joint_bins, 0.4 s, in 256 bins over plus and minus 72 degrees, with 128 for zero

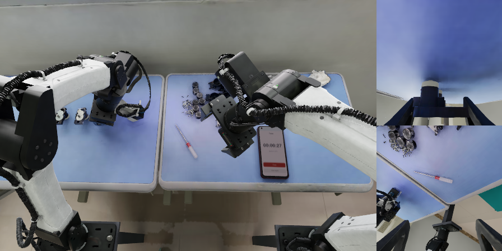R joints 40 91 73 -53 -17 93, 239 -46 150, 6 42 -90, -76 -57 -32, 85. L joints -16 116 77 -59 -31 72, 348 300 37, 3 52 -85, -100 1 -3, 60. Camera 4 -7 711, 41 4 -91, 2 -100 -4

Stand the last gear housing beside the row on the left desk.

128 128 128 128 128 128 233 128 128 128 128 128 128 135
